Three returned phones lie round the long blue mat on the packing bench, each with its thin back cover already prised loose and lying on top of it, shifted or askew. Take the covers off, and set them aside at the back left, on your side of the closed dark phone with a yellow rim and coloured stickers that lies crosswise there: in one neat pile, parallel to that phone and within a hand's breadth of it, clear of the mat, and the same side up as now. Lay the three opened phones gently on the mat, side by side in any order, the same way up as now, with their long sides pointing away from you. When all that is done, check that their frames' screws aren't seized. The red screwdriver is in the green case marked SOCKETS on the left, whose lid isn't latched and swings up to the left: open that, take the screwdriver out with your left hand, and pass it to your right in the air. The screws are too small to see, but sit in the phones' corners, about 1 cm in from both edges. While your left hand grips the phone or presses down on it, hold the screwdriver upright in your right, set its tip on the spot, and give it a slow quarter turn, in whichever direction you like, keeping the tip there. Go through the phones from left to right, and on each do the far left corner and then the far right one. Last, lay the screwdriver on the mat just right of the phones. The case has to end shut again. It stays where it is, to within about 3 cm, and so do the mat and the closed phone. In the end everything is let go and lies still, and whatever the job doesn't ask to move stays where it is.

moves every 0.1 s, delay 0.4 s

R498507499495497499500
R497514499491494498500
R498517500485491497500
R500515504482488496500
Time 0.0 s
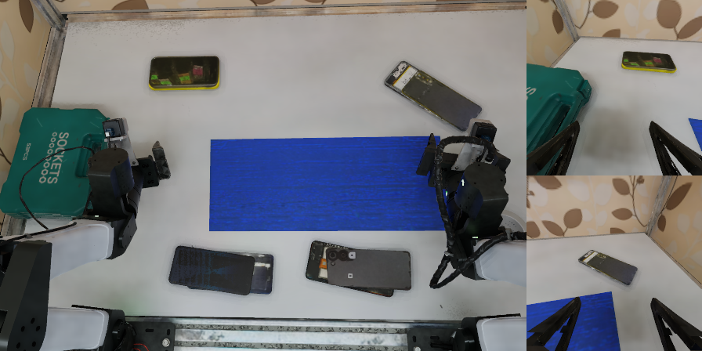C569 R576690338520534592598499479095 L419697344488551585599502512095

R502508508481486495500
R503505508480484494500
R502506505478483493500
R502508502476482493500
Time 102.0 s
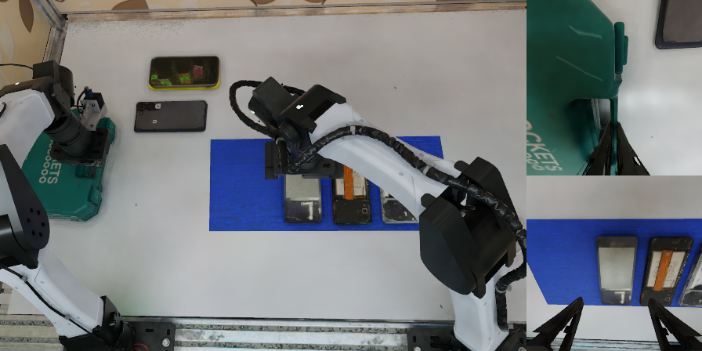C569 R503693326499600509600501497088 L399703339499600501600501491008

R501504500 L500500500500500500495
R501504500 L505496495498501494506
R500504500 L509492491496502489500
R500504499 L506481490496501485500
R501504499 L504470490495501483500
R501504499 L500461491495501485500
R501503499 L497458491495501488500
R500502500 L494456491496501492500
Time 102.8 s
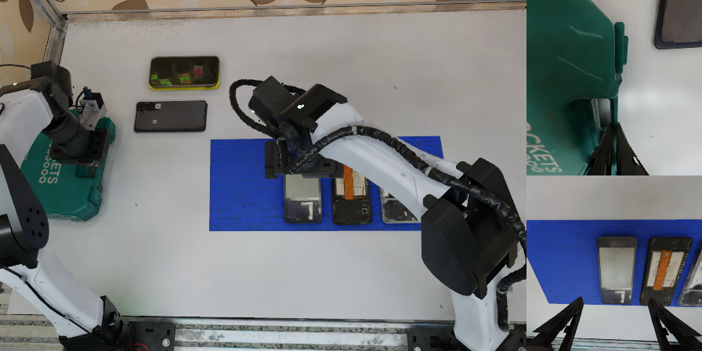C569 R503692326499600510600501497088 L399702339502600501600498491007

R500502500 L491454491497501495500
R500502500 L487452492498501497500
R500502500 L483451493
R500502500 L482455496500501501506
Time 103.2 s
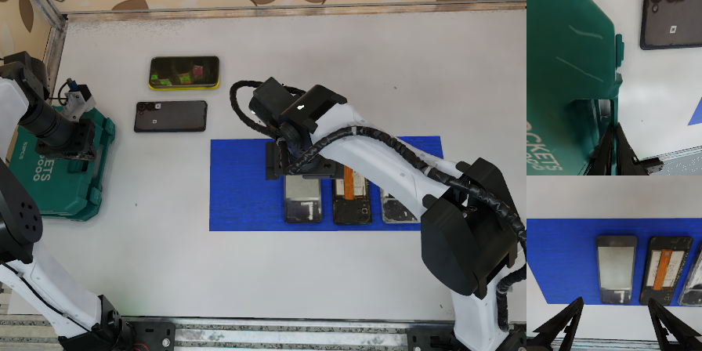C569 R503693326500600509600501497088 L398695340516599498598484492007

R500502500 L480460499502500503500
R500502499 L482467500502500504500
L484473501503500504500
L488478501503500504500
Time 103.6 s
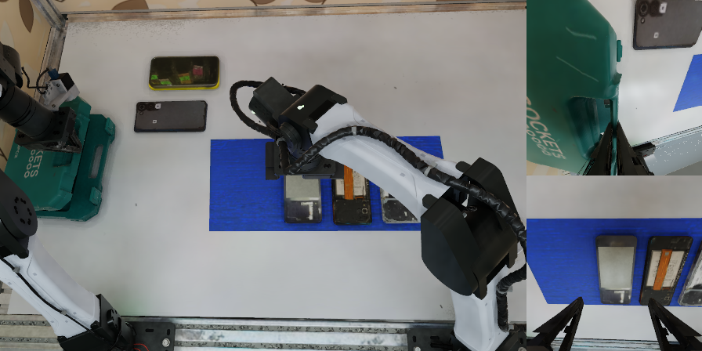C569 R503693326500600509600501497088 L395685340523597496597477492008

L490482501503500505500
L490483501503500505514
L490483501504500505513
L491484501503500505509
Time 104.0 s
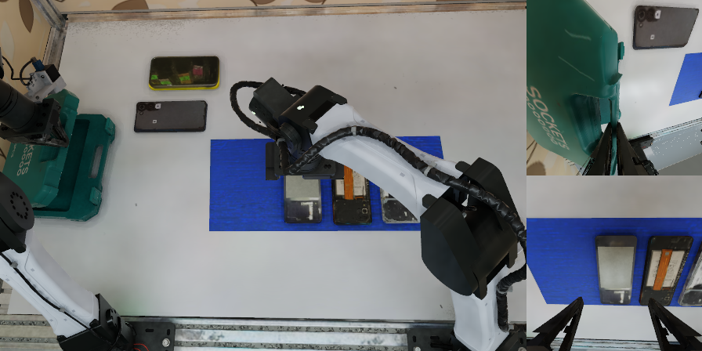C569 R503693326500600509600501497088 L392679340524597496597476492008

L495488499502500503500
L498489499502500502500
L500491499
L494488498501499505500
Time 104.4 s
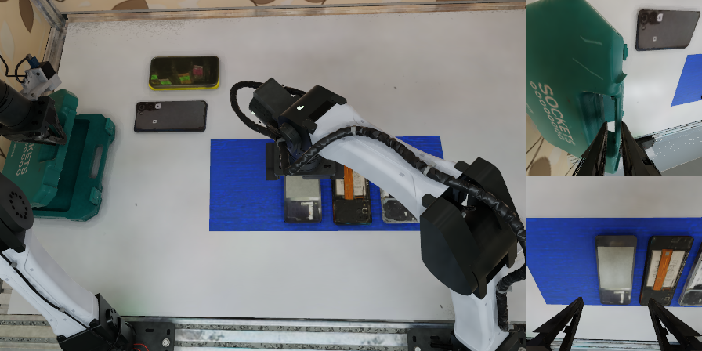C569 R503693326500600509600500497088 L390678341521598497597479492020

L488483498500498510500
L488481502502497522512
L492481505504495531512
L503486506505495539522
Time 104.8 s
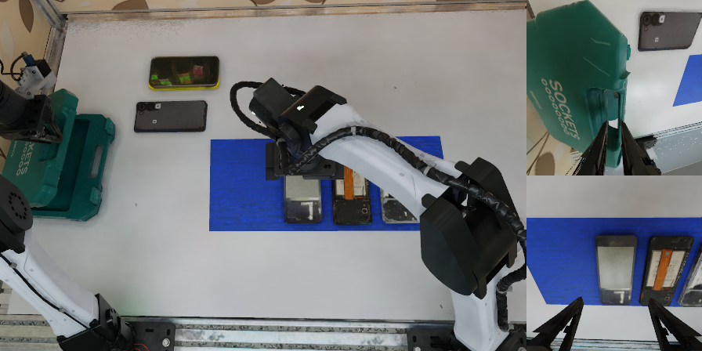C569 R503693326500600509600500497088 L389676341519598498598481492020

L512492508506495542516
L511507508506494543521
L506517509507493543513
L499528510507495537512
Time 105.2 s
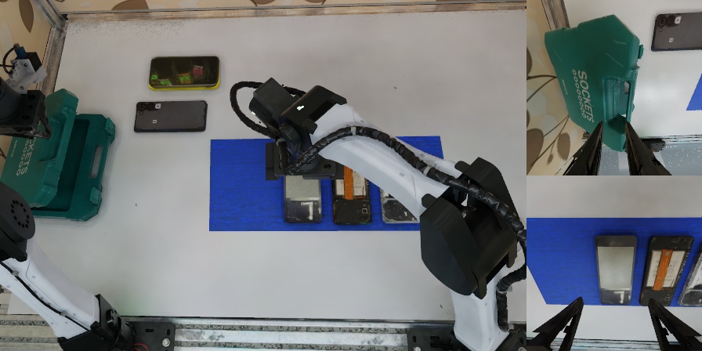C569 R503693326500600509600500497088 L386670340498600501600502492035

L495532513507497532506
L483527511507498523500
L473522508505497517500
L473515505504496511500
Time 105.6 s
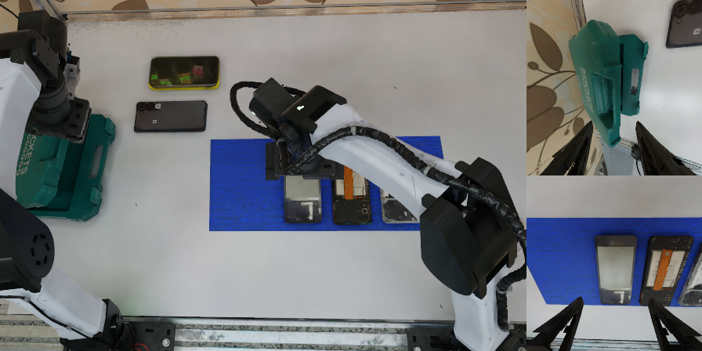C569 R503693326500600509600500497088 L394671339461592503591539489060

L476511503502497507500
L486509503501498505500
L493509503500500503500
L497509502
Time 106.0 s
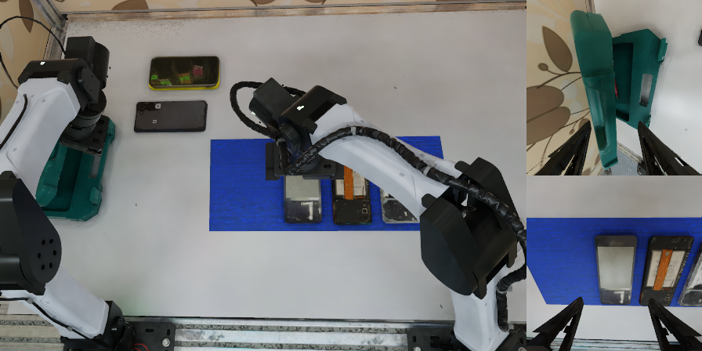C569 R503693326500600509600500497088 L392679340443582506581558490064

L498509501
L498509500
L498509500
L498508500
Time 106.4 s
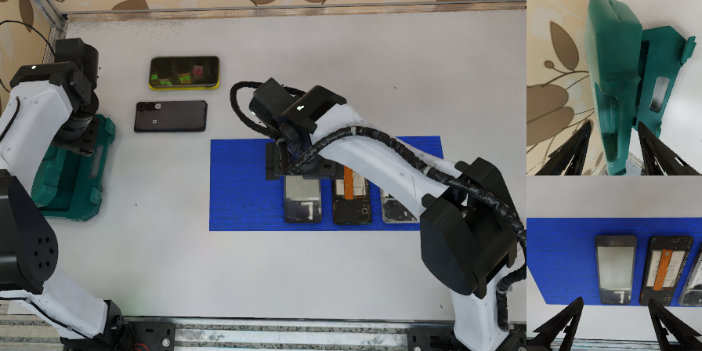C569 R503693326500600509600500497088 L387680340440580506580560493064

L498506501
L499505501
L500505500
L500504500
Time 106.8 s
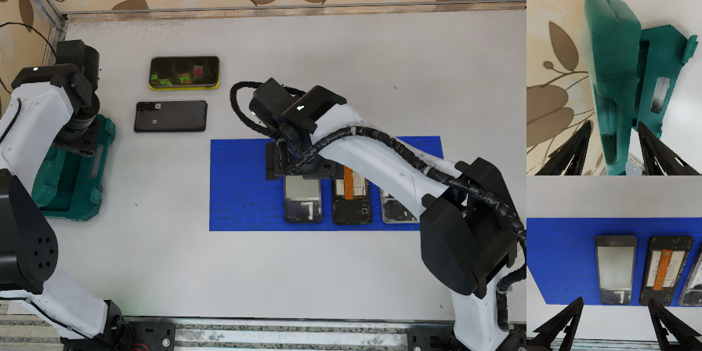C569 R503693326500600509600500497088 L387680340440579506579561492064

L500502499
hold
hold
hold
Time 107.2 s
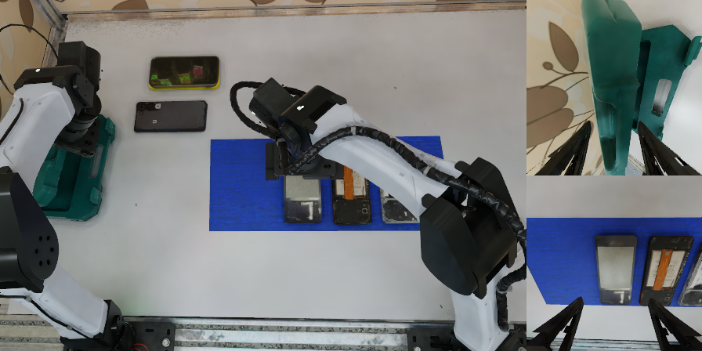C569 R503693326500600509600500497088 L387682340439579506578562493064

R497496503503496501500 L499495496498500499495
R494493505507492503500 L498490493495501498495
R491485504513483506495 L492477497497502495493
R490475504519476508495 L485465502499503492493
R488461501525469511493 L479459507503504489493
R485451503529464514493 L476458508505506487493
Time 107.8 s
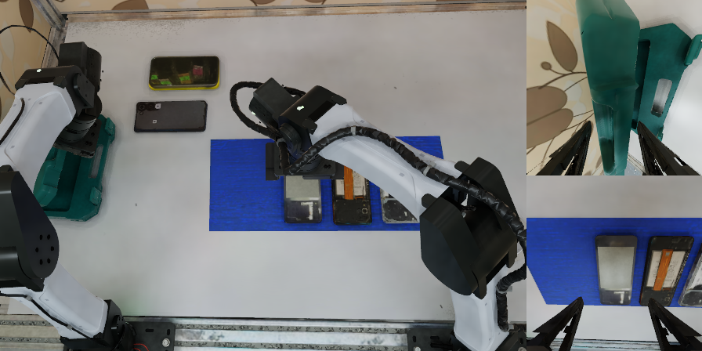C569 R503694326500600509600501498088 L387682340439579505578562492062

R487453501530463514493 L469458509508508486493
R488457501529463513493 L464457511512508487493
R489463499526467511493 L458459511515508488493
R488464498523469511493 L455462511516508489493
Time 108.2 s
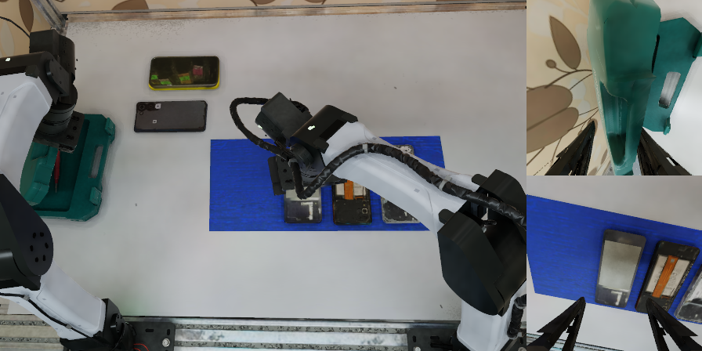C569 R503693323492598518598504520081 L382676340446584503584554489052

R491466496518476509493 L457467509515507491493
R494468494514482508493 L460473507513505494493
R493468497511488507493 L471481507510504496493
R490469498509492507493 L479486506507503498500
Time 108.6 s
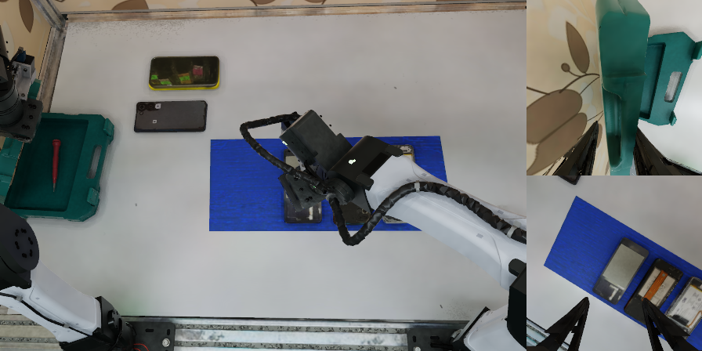C569 R504686320477591533586503552071 L371668341462592510591539490043

R489474501507495507493 L492485505507502499500
R490478501506496506493 L501482504507501500500
R491478502506497506493 L513474504509501502500
R492478503506498506493 L523466503510501502500
